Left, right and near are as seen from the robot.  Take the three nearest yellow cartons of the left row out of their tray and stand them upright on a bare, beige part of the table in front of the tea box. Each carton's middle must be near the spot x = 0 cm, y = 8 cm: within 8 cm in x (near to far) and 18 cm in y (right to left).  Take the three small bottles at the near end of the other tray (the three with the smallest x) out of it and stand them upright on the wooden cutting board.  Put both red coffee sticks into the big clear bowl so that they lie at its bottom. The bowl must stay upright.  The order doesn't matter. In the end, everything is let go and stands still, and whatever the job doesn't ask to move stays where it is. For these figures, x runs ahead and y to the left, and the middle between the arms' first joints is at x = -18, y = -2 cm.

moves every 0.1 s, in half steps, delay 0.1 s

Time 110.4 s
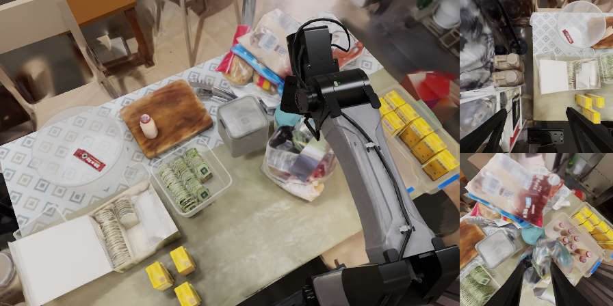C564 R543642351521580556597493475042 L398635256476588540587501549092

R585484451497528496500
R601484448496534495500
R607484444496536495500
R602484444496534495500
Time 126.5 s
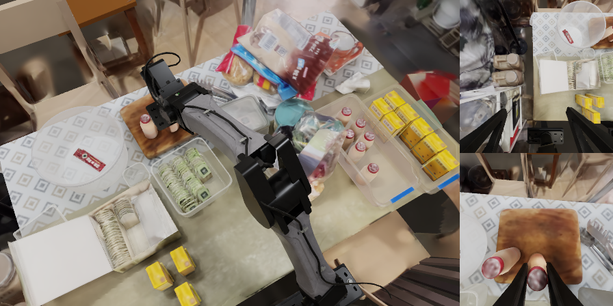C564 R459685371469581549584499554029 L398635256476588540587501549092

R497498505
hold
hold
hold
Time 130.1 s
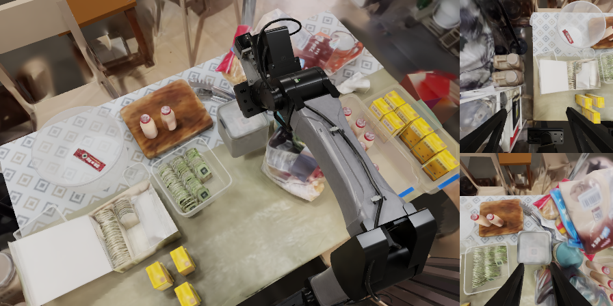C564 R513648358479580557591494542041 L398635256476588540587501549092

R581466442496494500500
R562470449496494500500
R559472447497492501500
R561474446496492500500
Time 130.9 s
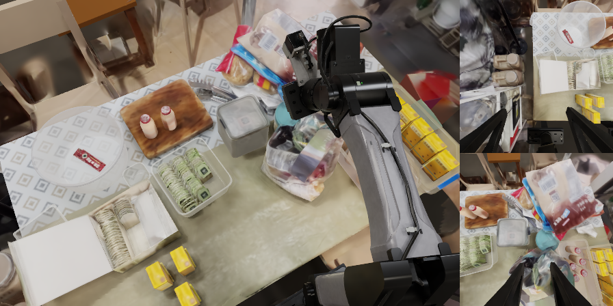C564 R537642353485580558593491537041 L398635256476588540587501549092

R559484445497494501500
R559484445500492500500
R549486449499492502500
R553486449500494500500
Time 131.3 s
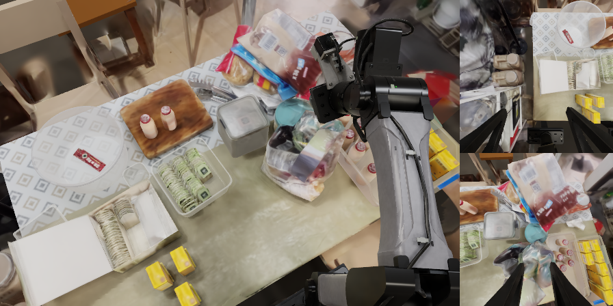C564 R552641350489580558594489533041 L398635256476588540587501549092

R552488450500492500500
R542488452499492502500
R548490450499494502500
R548490450501492503500
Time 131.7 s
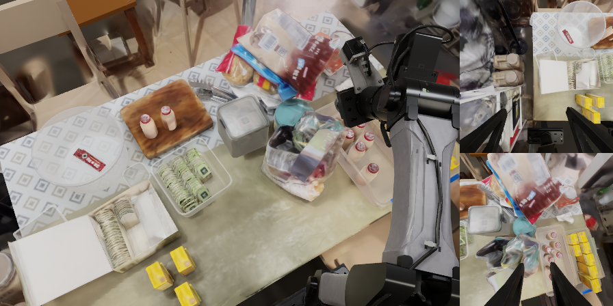C564 R563641348492581558594487530041 L398635256476588540587501549092

R537488454501492503500
R542498454502492501500
R539508455504490502500
R531510457504490502500
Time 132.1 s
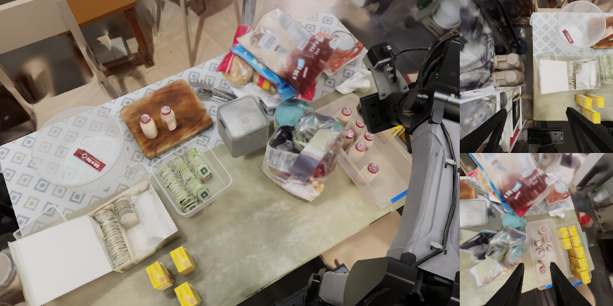C564 R575643345495581558595486528041 L398635256476588540587501549092

R533520458506488501500
R529522465513484497500
R516514472514484498500
R514514478518484496500
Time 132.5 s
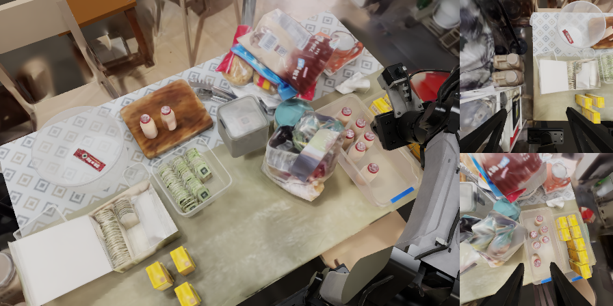C564 R583652339495583555595487528041 L398635256476588540587501549092

R506516483522482496500
R506530479522482496500
R511536479523482494500
R508538484525480495500
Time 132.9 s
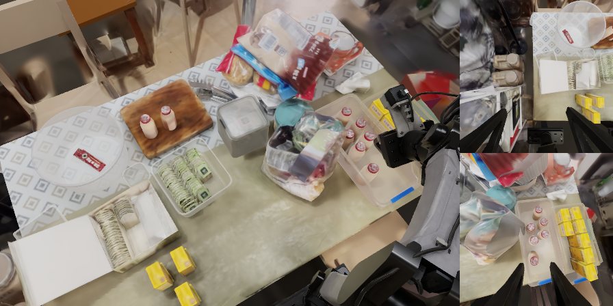C564 R586661336493582557594486531041 L398635256476588540587501549092

R507536490524480497500
R505524496522482496500
R500516500519484498500
R496516503514486503500
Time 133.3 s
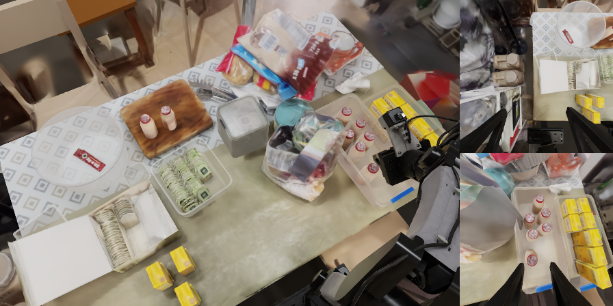C564 R589671333492580560593484534041 L398635256476588540587501549092

R493520501510488507500
R491522500506490510500
R487520498503490511500
R487514498503492511500
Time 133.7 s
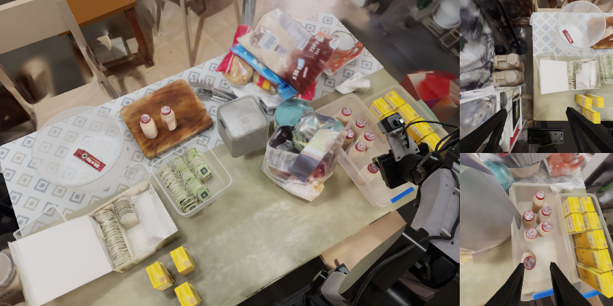C564 R591676333490579561592483536041 L398635256476588540587501549092

R488512496503492511500
R488512494503494511500
R486512493503494511500
R486512493505494512500
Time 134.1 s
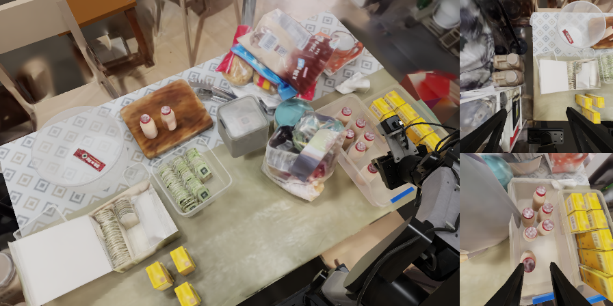C564 R591679333489580559592485537041 L398635256476588540587501549092

R485506495505494512500
R485500495506494510500
R484496496506494510500
R482494495506494510500
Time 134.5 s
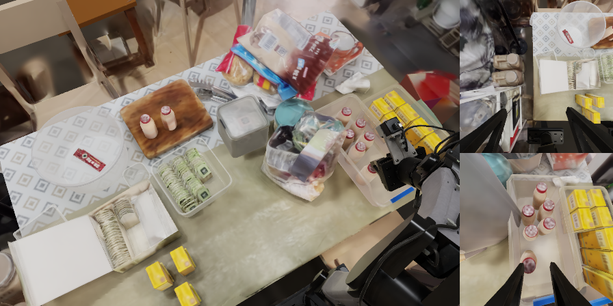C564 R592680333488580559592486537041 L398635256476588540587501549092

R482496495504494509500
R483496494504494509500
R485496495504494509500
R485498495504496506500
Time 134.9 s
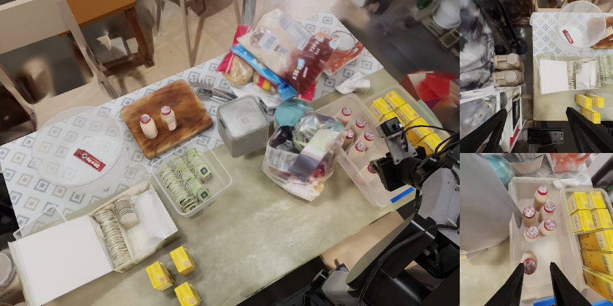C564 R591680333486579560591486538041 L398635256476588540587501549092

R488498494
R489498495
R495494497
R497494496
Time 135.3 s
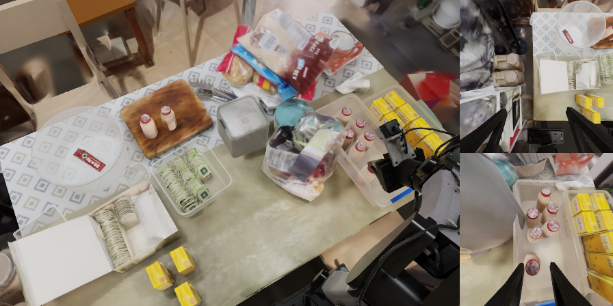C564 R590680333483577561591488539041 L398635256476588540587501549092

R499494497
R499494497
R501494498
R500494500
R502494501
hold
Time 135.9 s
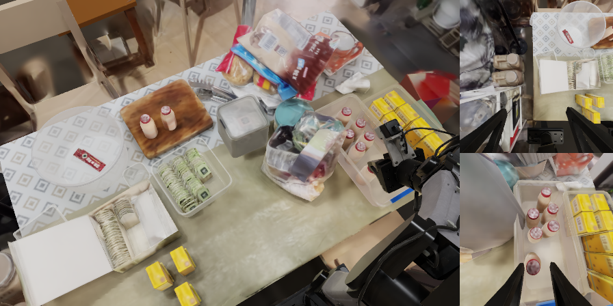C564 R590680333484577562591488539041 L398635256476588540587501549092

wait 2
R502514501494500504500
R500526500492500507500
R502530501492500507500
R502538501489500508500
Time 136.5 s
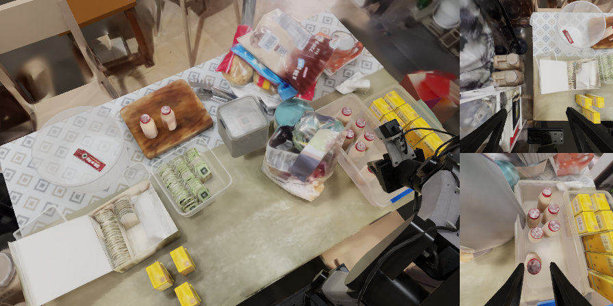C564 R589680332483578561591489540041 L398635256476588540587501549092

R502542501488500510500
R502542501488500510500
R502532501492500507500
R502530501492500507500
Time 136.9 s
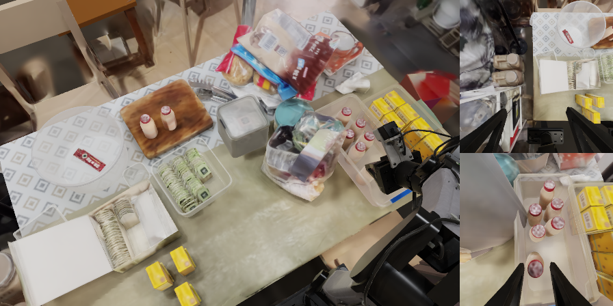C564 R589684332480579558591493540041 L398635256476588540587501549092

R502530501492500507500
R502536501489500508500
R500536500489500508500
R502530501492500507500
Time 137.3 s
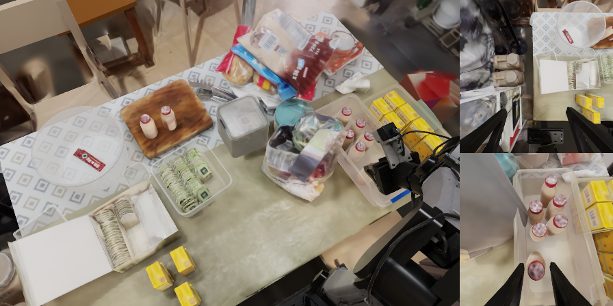C564 R589686332479580557592496540041 L398635256476588540587501549092

R503524499493500505500
R504520502494500504500
R502520501494500504500
R502520501494500504500
R504520502494500504500
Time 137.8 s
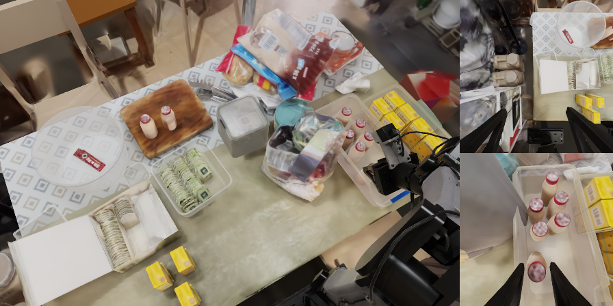C564 R589687332478580556592497540041 L398635256476588540587501549092

R504516502
R504512500
R502510496
R502506496
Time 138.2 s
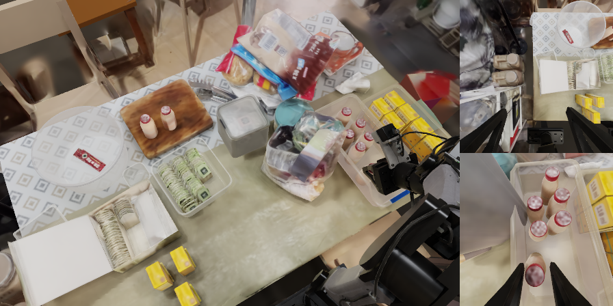C564 R590689333477581555592499540041 L398635256476588540587501549092

R499502497
hold
hold
hold
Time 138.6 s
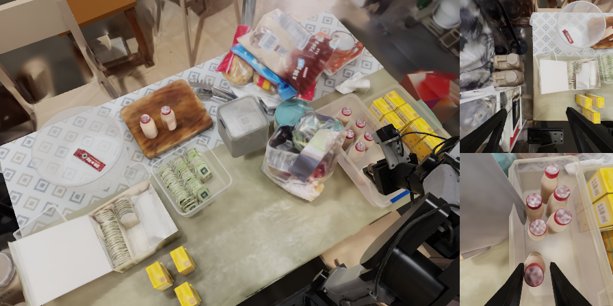C564 R590689332477581554592499540041 L398635256476588540587501549092

hold
R499500497500500500493
R499500497500500500493
R498500499502500501486
R499498502502500501486
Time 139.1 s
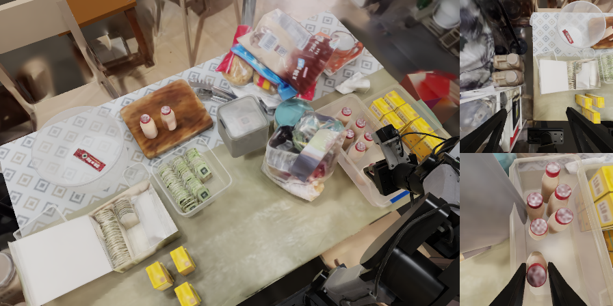C564 R590689332477581554592500540032 L398635256476588540587501549092

R499498502502500501486
R499498502502500501486
R499498502502500501493
R499498502502500501493
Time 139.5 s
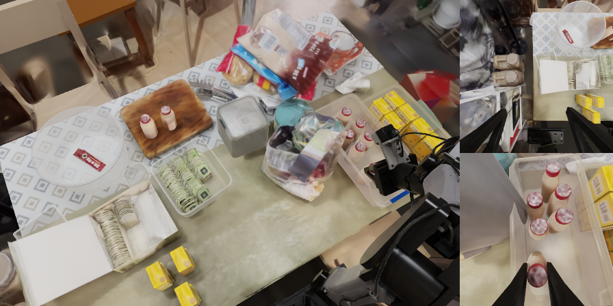C564 R590689332477581554592500540031 L398635256476588540587501549092

R500478500502500501493
R500456500
R501424498
R506392501
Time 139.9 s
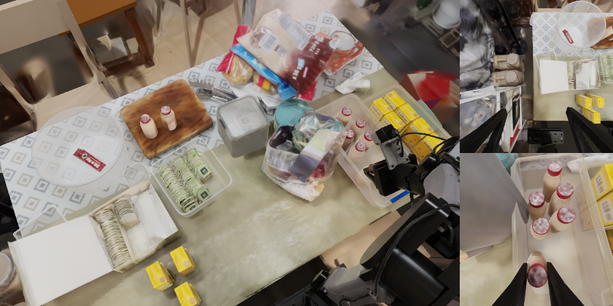C564 R589688332476582552592502540031 L398635256476588540587501549092

R504374500506500496490
R500368496506500496490
R495374493
R489382490
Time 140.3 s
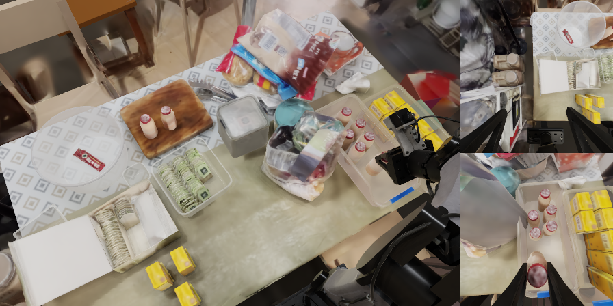C564 R591673333477581553592500540031 L398635256476588540587501549092

R486384493504502497490
R481384497504504497490
R476380503505506494490
R472376511507510490490
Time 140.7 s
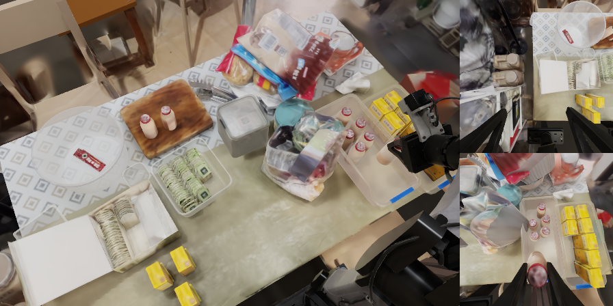C564 R591656334479581555592498539030 L398635256476588540587501549092

R466376519508514488490
R466374523509518487490
R459376528512520486490
R451380531513522484490
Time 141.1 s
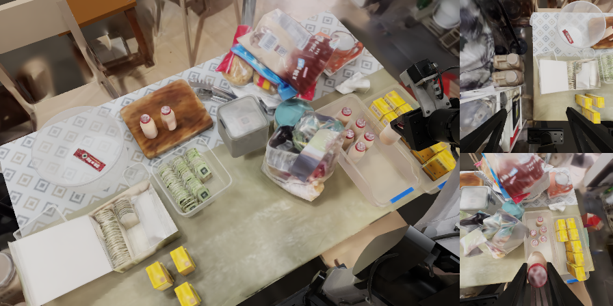C564 R586641339484580557592492537030 L398635256476588540587501549092

R442400526511520488490
R439414523512520490490
R460434513510520494490
R456444511510518494490
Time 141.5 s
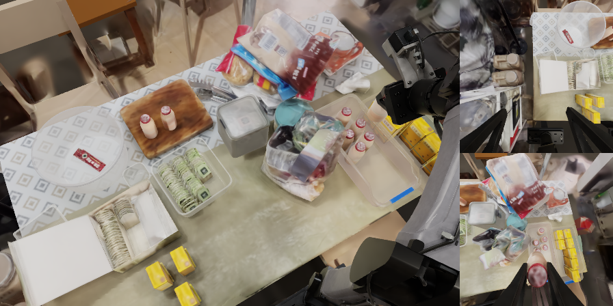C564 R574630345489580559593488534030 L398635256476588540587501549092

R448444514512516495490
R456448511513512496490
R449450512515510497490
R446452513515512497490
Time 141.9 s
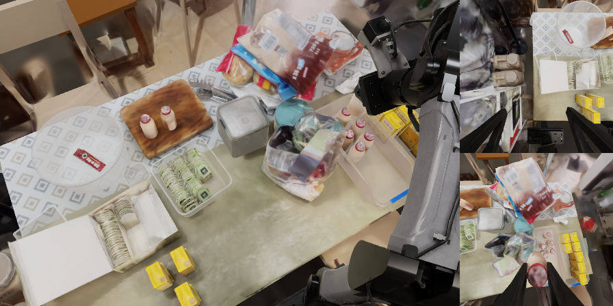C564 R565629347489581557594489534030 L398635256476588540587501549092

R453452512518510496490
R444452517519508498490
R445452519521510499490
R456454520521510497490
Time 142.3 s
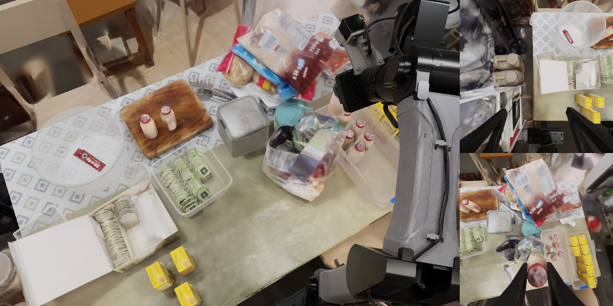C564 R553630348488583555593491535030 L398635256476588540587501549092

R446456526522508500490
R445460533524510501490
R451460535524510501490
R443468541523510503490
